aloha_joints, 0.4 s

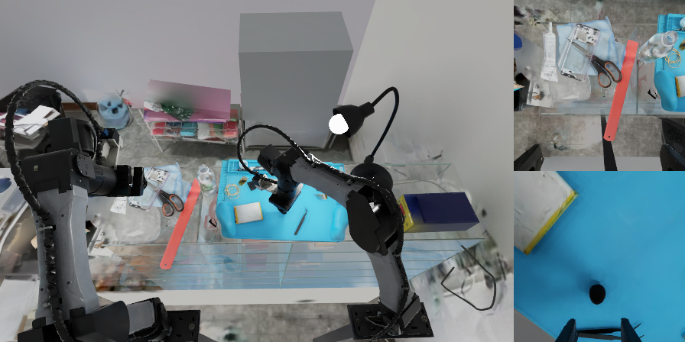R joints 38 127 103 -67 0 -17, 333 -49 51, -1 -1 -100, 82 -58 0, 35. L joints 13 78 97 -84 7 12, 278 353 301, 44 -1 -90, -1 -100 1, 93. Camera -80 43 888, 55 -1 -84, -3 -100 -1
[0.226, 1.361, 1.692, -1.459, 0.115, 0.207, 1.00, 0.665, 2.209, 1.794, -1.167, 0.004, -0.294, 0.37]

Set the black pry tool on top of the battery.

[0.226, 1.361, 1.692, -1.459, 0.115, 0.207, 1.00, 0.667, 2.215, 1.735, -1.103, 0.004, -0.291, 0.37]
